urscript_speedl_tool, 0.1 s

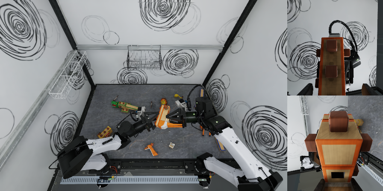R 141 574 315, -95 30 12, 30 95 -1, 31. L 85 585 330, 88 -28 38, -30 -96 -1, 63. Camera 886, 0 77 64, 100 -1 0

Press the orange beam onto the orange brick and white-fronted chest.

speedl(in_tool([-0.004, -0.003, -0.001, 0.00, 0.00, 0.00]), a=5) # right
rq_move(204) # right
speedl(in_tool([-0.005, 0.002, 0.004, 0.00, 0.00, 0.00]), a=5) # left
rq_move(78) # left
